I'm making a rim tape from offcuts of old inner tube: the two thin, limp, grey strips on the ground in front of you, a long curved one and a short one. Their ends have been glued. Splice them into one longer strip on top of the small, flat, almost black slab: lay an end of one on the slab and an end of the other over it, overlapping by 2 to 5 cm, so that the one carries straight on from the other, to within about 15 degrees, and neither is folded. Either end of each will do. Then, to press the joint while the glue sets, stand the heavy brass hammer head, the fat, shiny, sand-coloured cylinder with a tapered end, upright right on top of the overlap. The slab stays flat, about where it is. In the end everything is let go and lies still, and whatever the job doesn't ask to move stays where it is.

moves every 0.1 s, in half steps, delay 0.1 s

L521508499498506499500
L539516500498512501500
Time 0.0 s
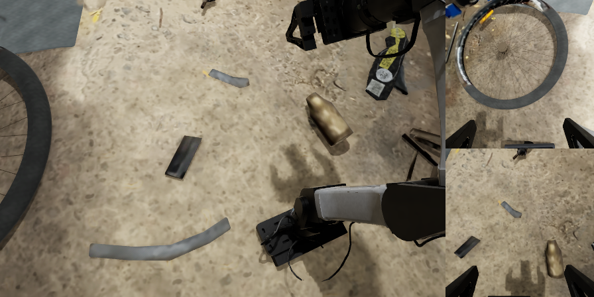C566 R557601344482589543592499539095 L392602276485590541592498539095

L565524498496518501495
L578524496497520503495
L578522494499518504500
L576524493499518504495
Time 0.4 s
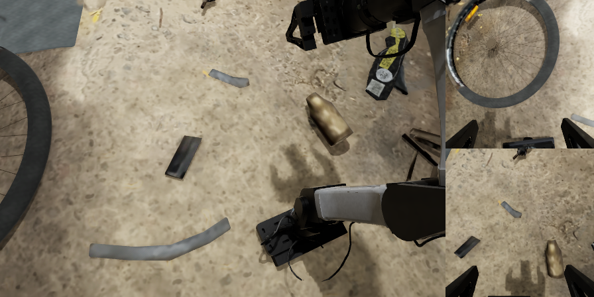C566 R557601344482589543592499539095 L403606277490591539596499527091

L574528495497516503495
L575528497497516503500
L550520499498508501500
L548520498499508502500
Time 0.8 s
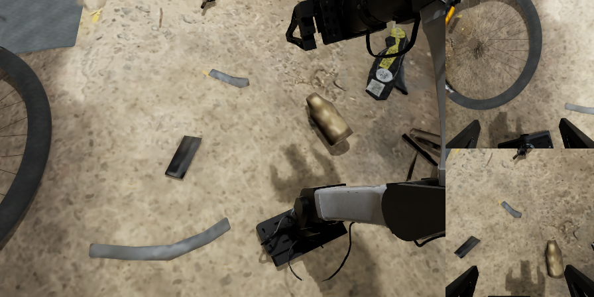C566 R557601344482589543592499539095 L417611276495592538599501512086

L554522498499508502500
L575528497497516503500
L552518497499510502500
L548520498499508502492
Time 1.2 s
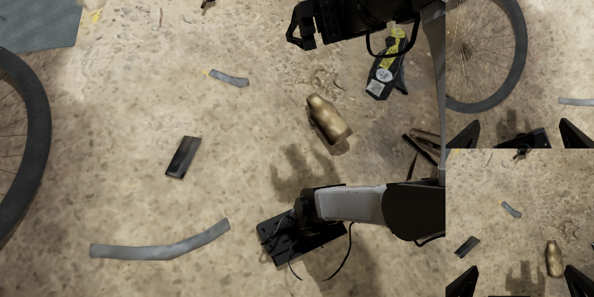C566 R557601344482589543592499539095 L429615276498593537600501501086

L552522497499508504492
L573528496497514503495
L552520497498508501500
L548524500498506501500
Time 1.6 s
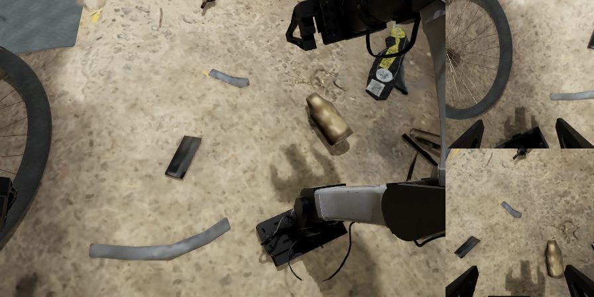C566 R557601344482589543592499539095 L438619276501594535600503492079

L553528502497508503500
L572536500495516505500
L551528501495510503500
L549526503497508503492
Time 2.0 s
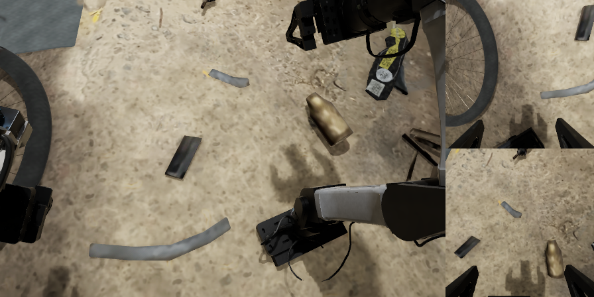C566 R557601344482589543592499539095 L451623275504594533598503480079

L555526502497510503492
L572534500497516503500
L553530502495510503500
L551528503497510503495
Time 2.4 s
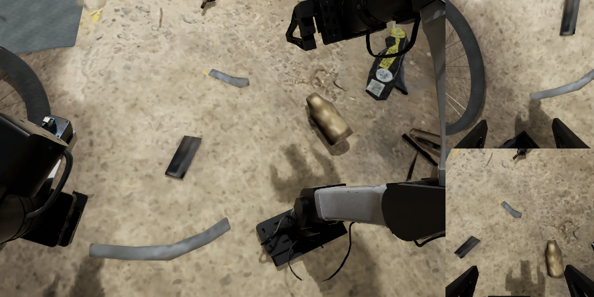C566 R557601344482589543592499539095 L460627275506595531596503472071

L557526503497512503495
L574532501497518503500
L555524502498512501500
L557520505498512501500
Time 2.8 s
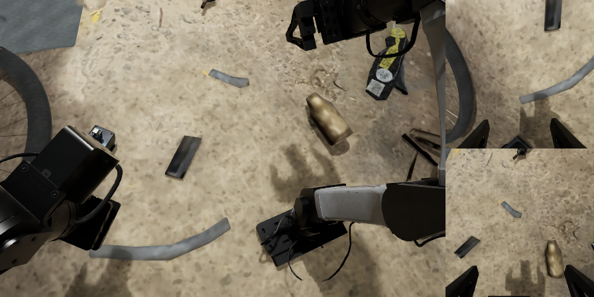C566 R557601344482589543592499539095 L470632275507596527593504462067

L563518504498514499500
L580524504498518501500
L563516504498514499500
L565514505499514498492
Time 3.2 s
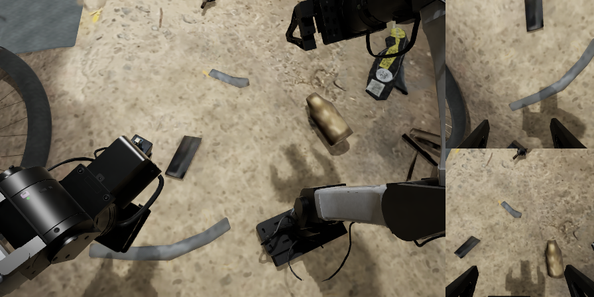C566 R557601344482589543592499539095 L482638275508597524588505452067

L569514504499516498492
L584522503496522499500
L566520499496518499500
L564522500496518499495
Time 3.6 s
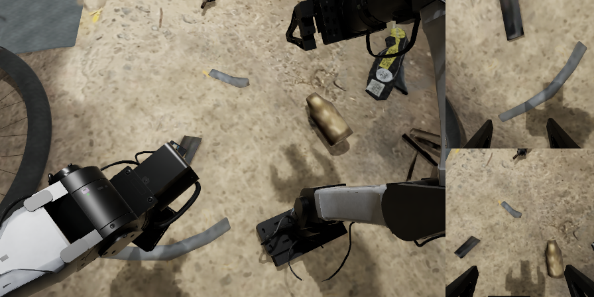C566 R557601344482589543592499539095 L492642275509597522583505445060

L566522499496522499495
L582528501494526500500
L565526496494522500500
L561530495494522500500
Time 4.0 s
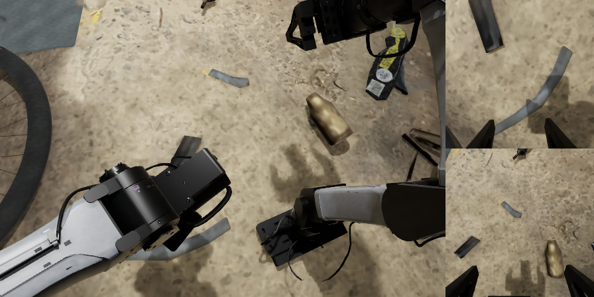C566 R557601344482589543592499539095 L503647276511598519578504437055

L563532496494524500500
L579538498494528500500
L563532496494522500500
L558536492494522500492
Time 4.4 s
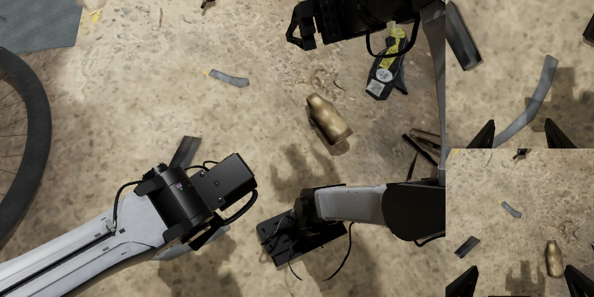C566 R557601344482589543592499539095 L513653276512598516570503429055

L553534493494522500492
L557536496494522498495
L552538493494522500500
L537528493496516501500
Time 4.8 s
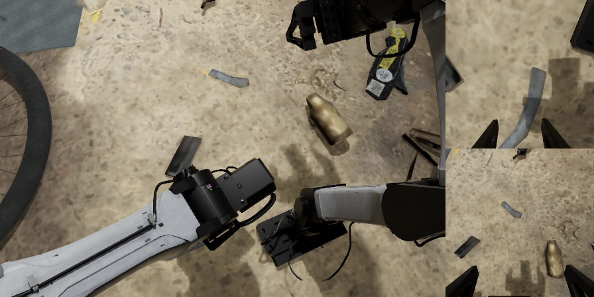C566 R557601344482589543592499539095 L521658276513598513564502423048

L533520494496514501500
L528516495496514501500
L524516494496512501500
L521518491496512501500
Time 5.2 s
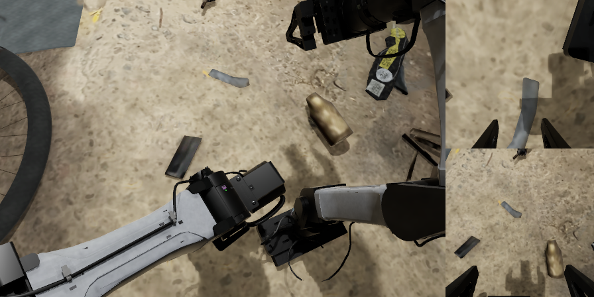C566 R557601344482589543592499539095 L525661276513598511560501420047

L517518490495510503500
L519516492496510501500
L520516493496510501500
L517514492493508502500
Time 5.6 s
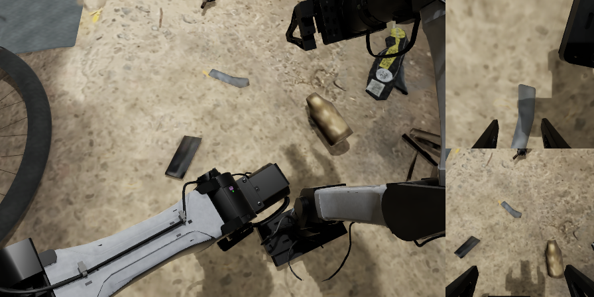C566 R557601344482589543592499539095 L528664276514599510556501417047

L512510493496506501500
L506508491495506503500
L501508490495504503500
L501506490495504503500
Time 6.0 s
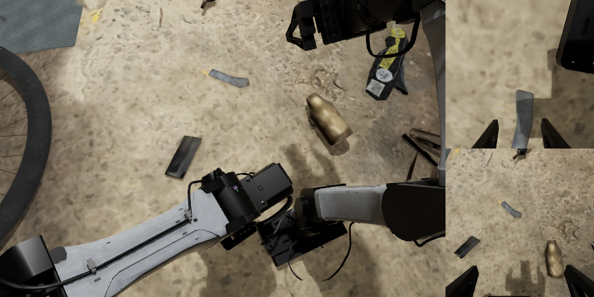C566 R557601344482589543592499539095 L530665276514598510555500417047

L501506490495504503500
L501506490495504503500
L498504491
L495504495
L497502497
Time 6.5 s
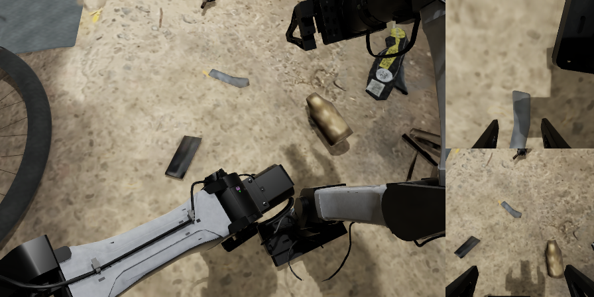C566 R557601344482589543592499539095 L530665275514599508554499416047

hold
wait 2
L502524501
L504548499
L502558499
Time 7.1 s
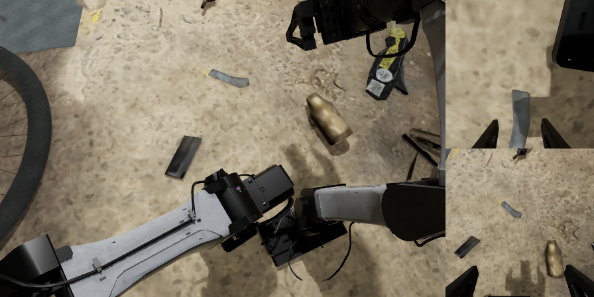C566 R557601344482589543592499539095 L530666275513599508553499415047

L501560496500498500500
L502548499
L504538501
L505526503
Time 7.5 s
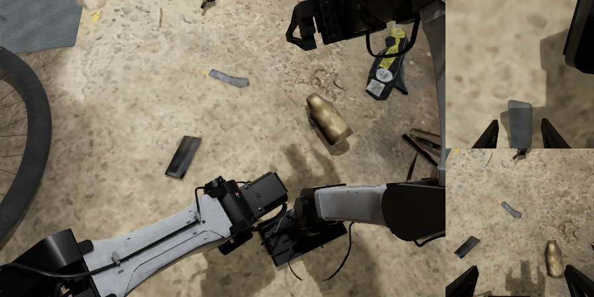C566 R557601344482589543592499539095 L530674274512599507553499415047

L503518503
L501512502
L498510499
L498510499500498500471
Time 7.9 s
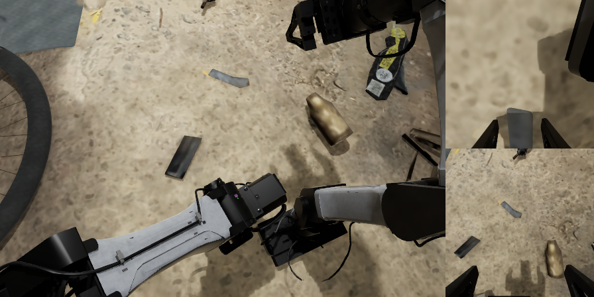C566 R557601344482589543592499539095 L531676275513599507553499415047

L496510499500498500471
L496508499500498500485
L496508499500498500493
L496508499500498500493
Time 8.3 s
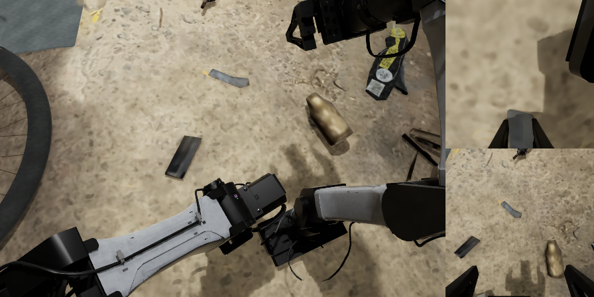C566 R557601344482589543592499539095 L531676275514599508553499415026

L496508499500498500493
L496508499
L496508499
L496498501504498493490
L495486505510498486490
L488476513514498479504
L484468523517498474500
L487470519513498481500
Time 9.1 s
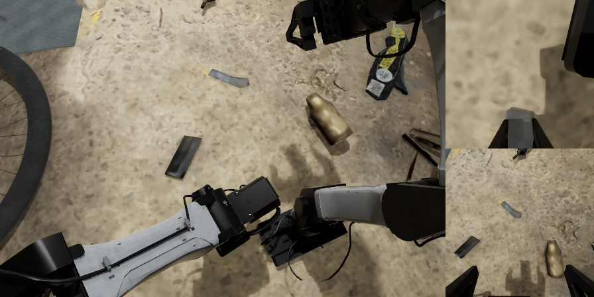C566 R557601344482589543592499539095 L531675275521597512553499415026

L491474520509498488500
L499476518506500491490
L502476517508500494504
L502476517508500494500
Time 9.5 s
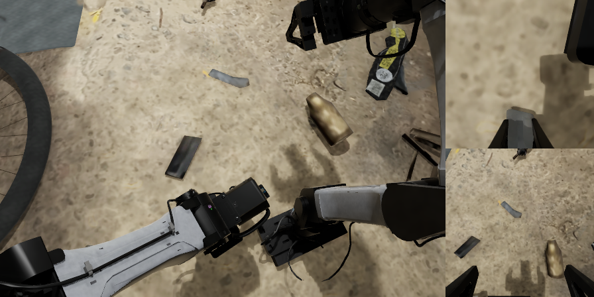C566 R557601344482589543592499539095 L529675275525596513553498416026

L501476519508500494500
L502476517508500494500
L503478513505498495490
L505480505
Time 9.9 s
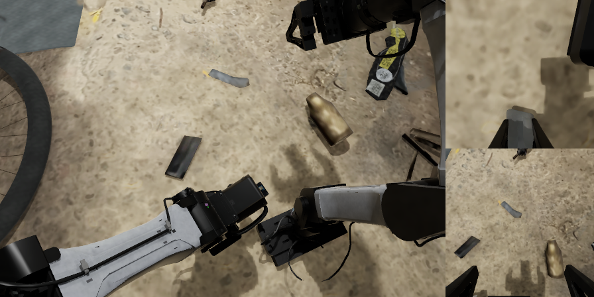C566 R557601344482589543592499539095 L528674276526595514553498415026

L504488501502500499504
L502494501
hold
hold
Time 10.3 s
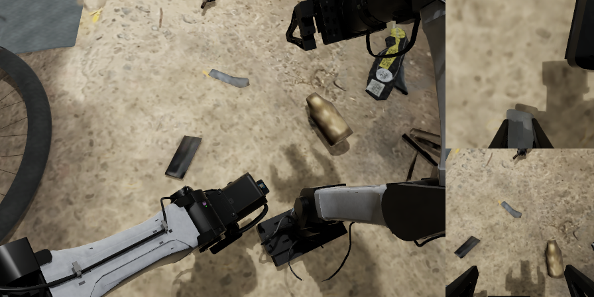C566 R557601344482589543592499539095 L528672277527595516554499416026

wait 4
R489518510497494497500 L492496514500490500500
R479536517493486494500 L484494529498482499500
R470560529490478489489 L475494539498474501500
R459576537489472487489 L467494547498468501500
R461572539491472487494 L466498543497468503500
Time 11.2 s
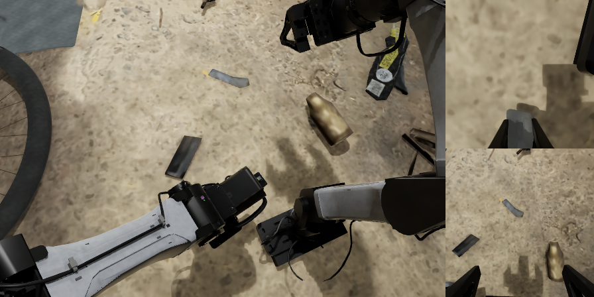C566 R554606346482591538590499544087 L527671281527595518559499419026

R460568541493470488492 L466502536495468503500
R460568543495470488492 L466502536495468503500
R458570541493470486500 L464504536495466503500
R459574539491468485492 L461506537495466505490
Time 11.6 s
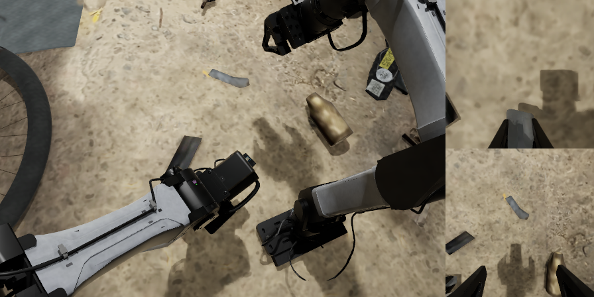C566 R548617352483594530583497556077 L523669287524595521569499428026

R459574539491468485493 L459508537495466505490
R461574537491468487500 L460510535495466505504
R460576535491468487492 L458514534493466504500
R460576535491468487492 L456518532493466504500
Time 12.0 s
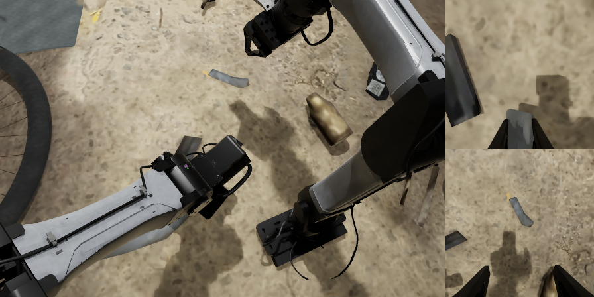C566 R542629358485596522573496568068 L518667293521595524579498439026

R460574535491468487500 L458518533493466504490
R460574535491466487493 L457520530492466506490
R459570537493466488493 L457522530492466506504
R462568534493466488500 L456526528492468508500
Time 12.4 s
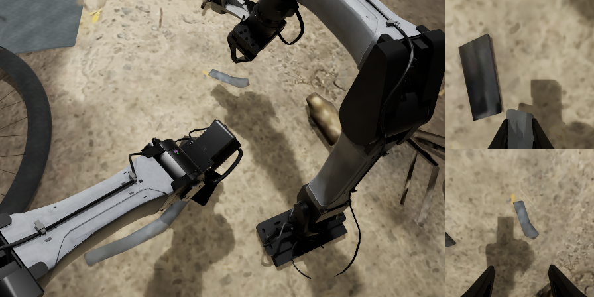C566 R536642363489599513562497578058 L514665299518595527587497451026

R468568529493468488492 L455532523492470508500
R473564524493470488492 L458536520492472508490
R476556519492472490500 L463538515492476508490
R479546515494476490500 L470538513492480508504
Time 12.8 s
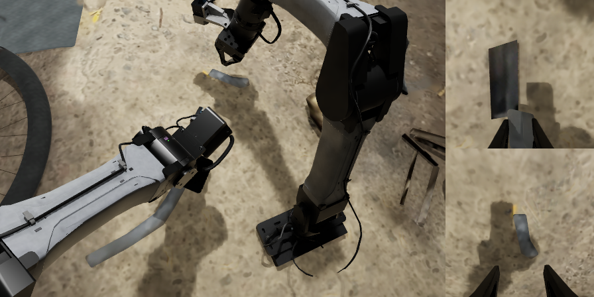C566 R531654368493599507550497586049 L509664303514595529593497462026

R485532509496480493500 L475536508492484508500
R488526505495484495495 L481536503492488508500
R491524504495486495495 L484536500492490508500
R491524504495486495500 L486538498492492508490
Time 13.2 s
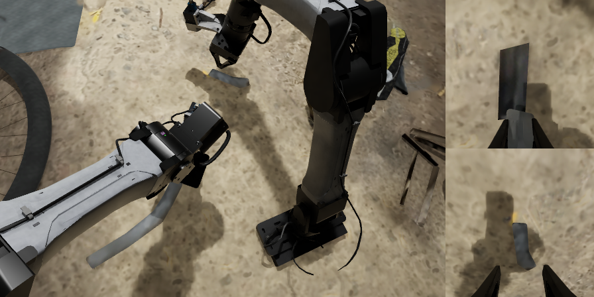C566 R530659370495600505544497590047 L507664305513595529594497467026

R492526500493488494500 L486538498492494508490
R490526497493488494500 L486538498492494508504
R490524499493488494500 L486534496492494506500
R492524498493488494500 L490520497495496503500
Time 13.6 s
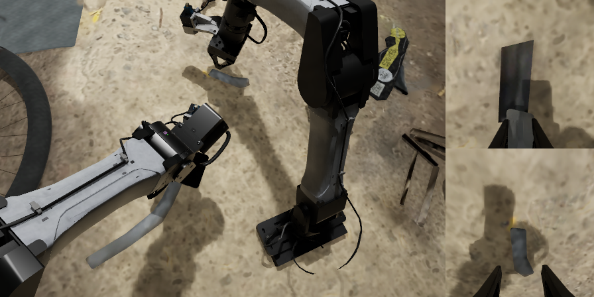C566 R529662371497600504540498592045 L506667305510596527595499469026

R492520498493490496500 L494506498
R495514495495492497500
R498510493495494497500
R498508491495496497500 L499502496
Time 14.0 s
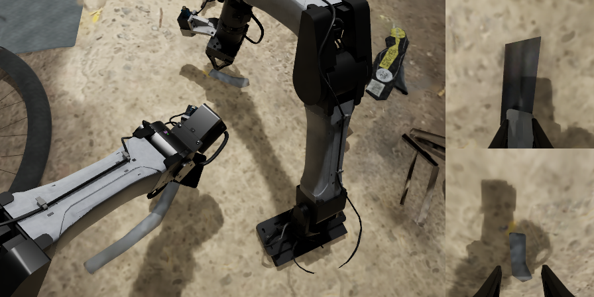C566 R528664372497600503537498593045 L505669305509596526596499470026

R498508491495496497500
R496508491495496497500
R498506491494496498500
R500506492494498498500
R502502492
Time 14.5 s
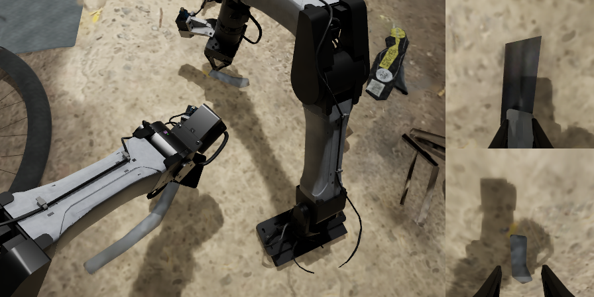C566 R527665372498600503535498593045 L505669305509596526596499471026

R502500494
hold
hold
hold
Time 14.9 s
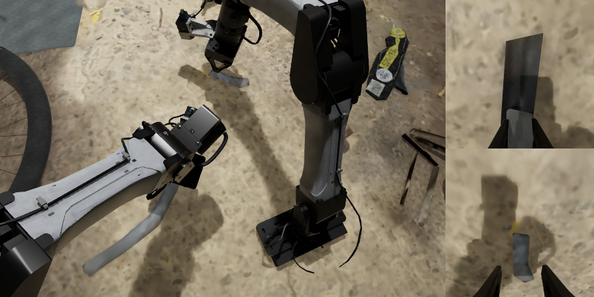C566 R528665371499600501535500594045 L505669304508596525596500471026

L502496501
L502496501
R498518501 L506498510498502499500
R498536501 L508502519496504501500
R496550501 L509504529493506502500
R496560499500502500500 L510510534491506504500
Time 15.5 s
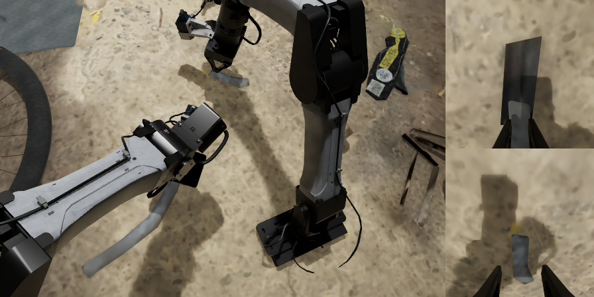C566 R528666371499600501535499594045 L506668306509596525596499471020

R496554499 L505518528488508505500
R500500500500500500500 L500500500500500500500
R500500500 L500500500500500500500
R500496500 L501496498
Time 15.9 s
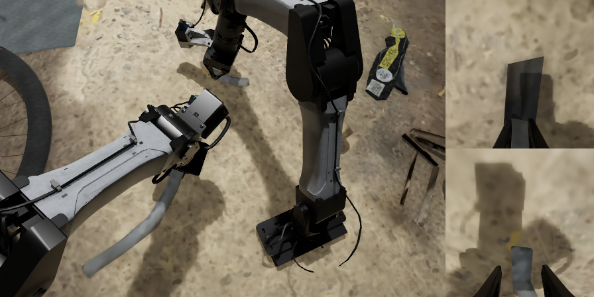C566 R528672371499600500535501594045 L506670310507597523596500470020

L510484511
L513482507
L513482507
L513482507
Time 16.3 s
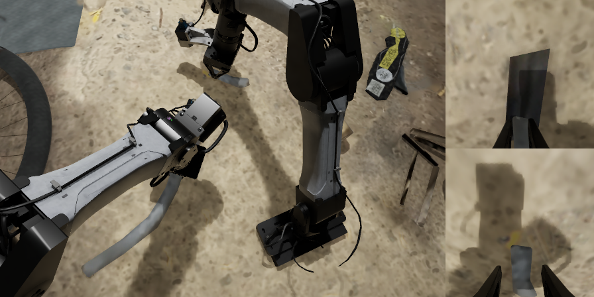C566 R528672371499600500535501594045 L505671309507597522596500471020

L513484507
L511484507
L507490504
L504494501
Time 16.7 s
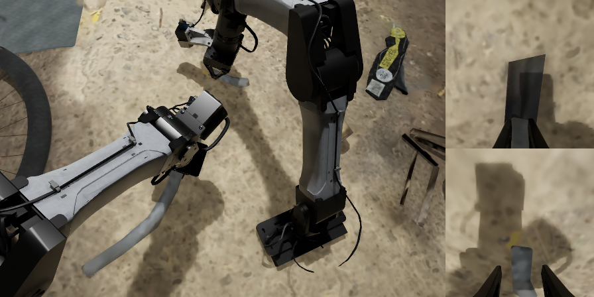C566 R528672371499600500535501594045 L506670310508597524596499471020

R500496500
R499494502
R499494502
R499494502
R499494502
R497502503 L493498480498500501514
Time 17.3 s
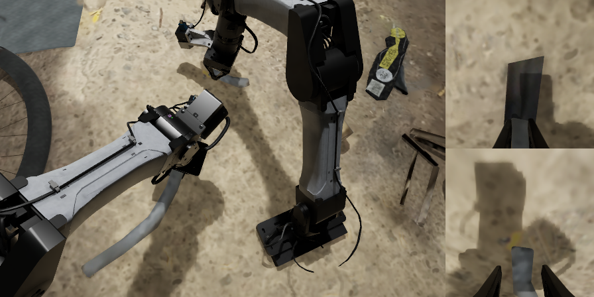C566 R528672371499600499535501594045 L506669310508597524596499471020

R495512505504502501500 L488496460496500501508
R495520503 L481496437493500502513
R496528501 L480498427493500502508
R496522501 L485506432493500502513
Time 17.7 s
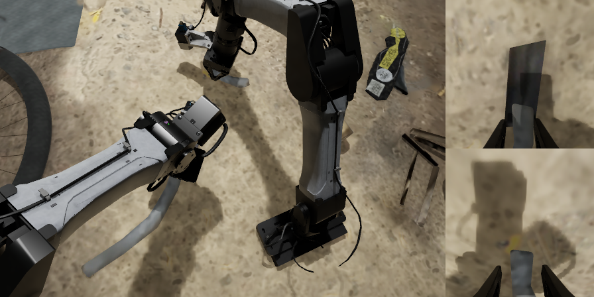C566 R528674371499600500535500594045 L504668305507597522596500470035

R495514505 L484518442493500502508
R495510503 L490530466
R498510499 L494540482
R499510498498502499473 L499540496
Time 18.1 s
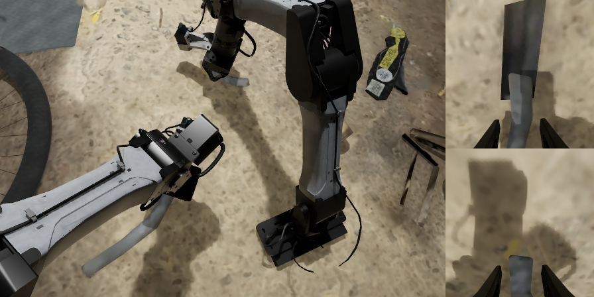C566 R527675371498600502535499594045 L502669297506598519595500470045

R499510498498502499473 L502542499
R499510498498502499486 L501536498
R499510498498502499495 L499534496
R500498494502502507495 L496532493497500503474
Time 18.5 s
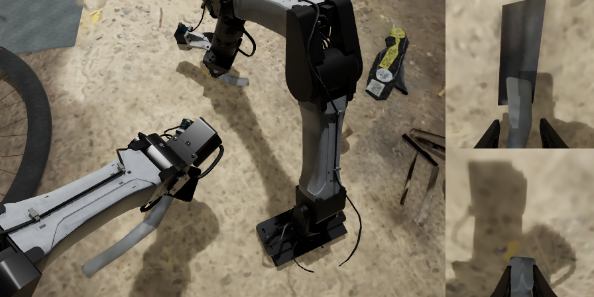C566 R527675372498600502535498594023 L503671298508597521595499470045

R498486491504502516495 L492534490497500503474
R498476483507502522505 L492534490495500505485
R495470478506500526500 L492532490495500505500
R492466481507500527500 L496526493
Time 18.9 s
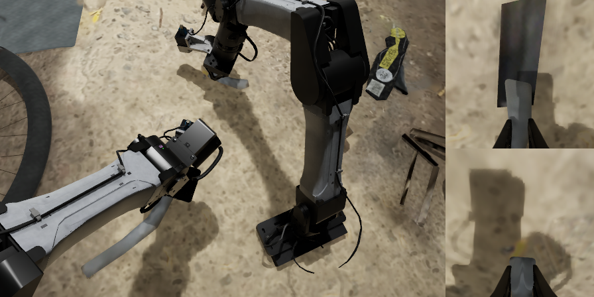C566 R527675369494600504535499593023 L503672297508597521595498470019

R492466500510500523500 L496522493
R491468512510500517500 L496510493
R493472517509500513500 L497496495495500503500
R496478515508500508500 L499488498
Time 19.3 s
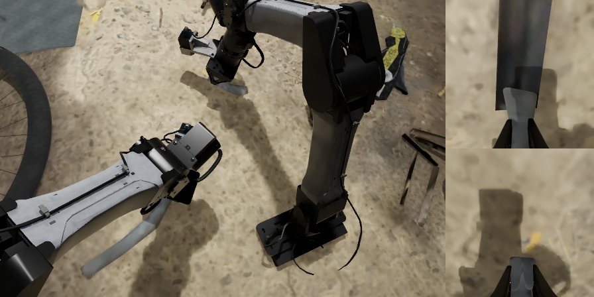C566 R526674366486599505536501593023 L502674297507598520596499470019

R499478512506500508500 L500484500493500502500
R501478511507500506500 L501478504493500502500
R502480509505500505500 L503476505491500502500
R500486506 L499480502493500502500
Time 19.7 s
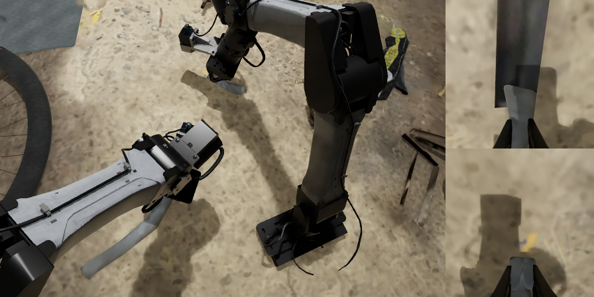C566 R526672367484598507537500593023 L503673296506598517595499470019

R499494502 L498486499
L494492498
L496492501
L497492503
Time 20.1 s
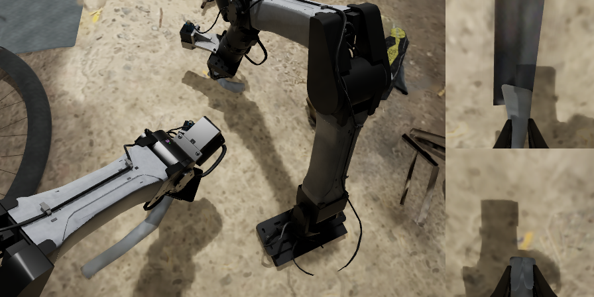C566 R526671367482598508536499593023 L503672296506599515595499470019

L498492506
L497494503
L497496503
L497498503
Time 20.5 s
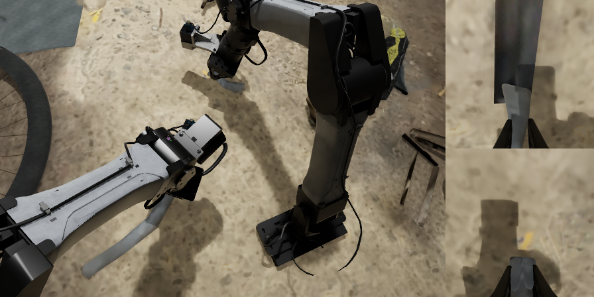C566 R526671367482598508536499593023 L503671296505599515595499470019

hold
hold
hold
hold
L501502498507502498516
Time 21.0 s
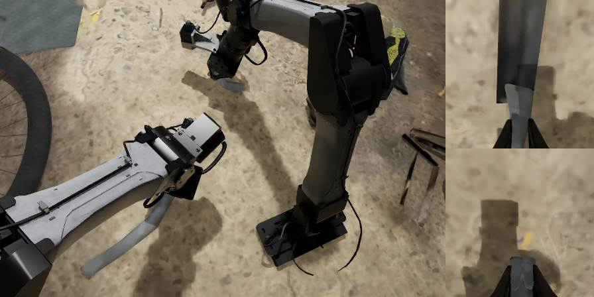C566 R526671367482598508536499593023 L503671297505599515596499471019

L499502496516502496516
L498508493522502493519
L501498496530500489511
L513486512537500485506
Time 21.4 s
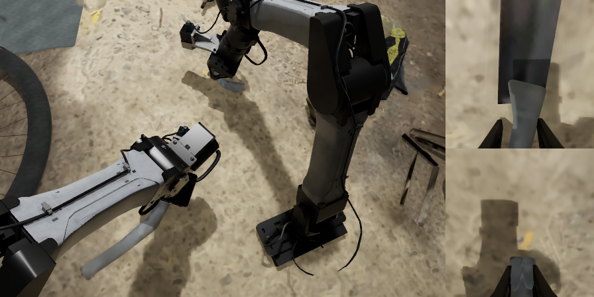C566 R526671367482598508536499593023 L500676294504599516596501470041

L519492515535500486500
L518498517528498489500
L516506517521498491500
L511506513514498493500
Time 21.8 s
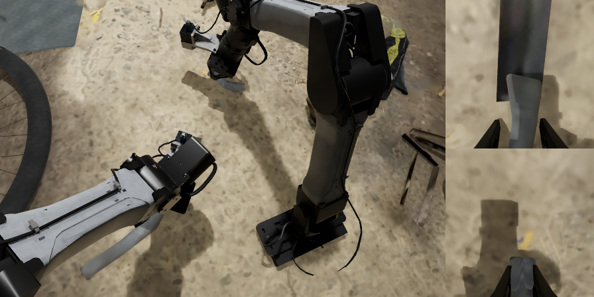C566 R526671367482598508536499593023 L501676295509596527595500469044

L508506508510498494500
L505506503507498496500
L502506501505498497500
L501508498504498499474
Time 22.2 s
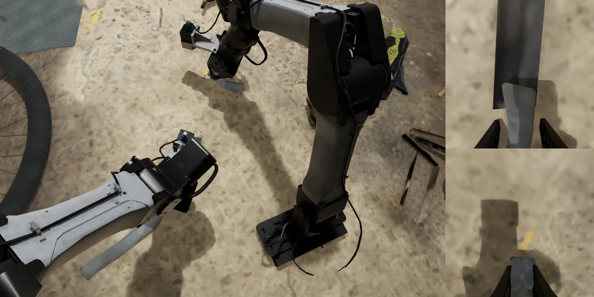C566 R526671367482598508536499593023 L502676296511595530595499469044

L501508498502498499474
L501506496502498499486
L503506495501498498491
L503506497501498498491
